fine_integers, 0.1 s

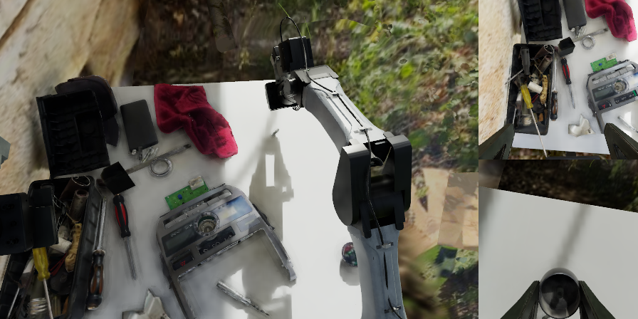R 620 -192 79, 57 4 -82, 7 -100 0, 40. L 277 274 320, 48 0 -88, -2 -100 -1, 92. Camera 89 9 723, 48 -8 -87, -17 -99 0
62031,-19183,7927,-29765,-995,-9412,3981,27702,27358,31958,-30427,356,-7765,9220

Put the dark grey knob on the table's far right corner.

62473,-19451,3265,-29864,-995,-9047,0,27704,27358,31966,-30427,356,-7771,9220
